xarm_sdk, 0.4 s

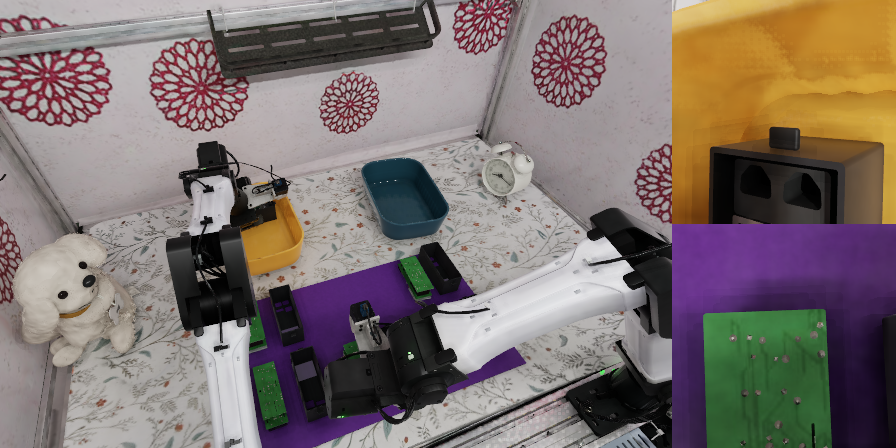R 165 84 29, 47 -1 -88, -2 -100 0, 48. L 634 178 32, 50 -39 -78, -85 -1 -53, 64. Camera -80 239 651, 67 -25 -69, -36 -93 0
right.set_servo_cartesian([164.7, 84.5, 28.8, -180.0, -27.9, -1.1])
right.set_gripper_position(441)
left.set_servo_cartesian([634.5, 178.4, 32.2, -145.5, -19.5, -101.9])
left.set_gripper_position(594)

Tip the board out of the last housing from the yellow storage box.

right.set_gripper_position(443)
left.set_servo_cartesian([634.5, 178.4, 32.2, -145.5, -19.6, -101.9])
left.set_gripper_position(123)
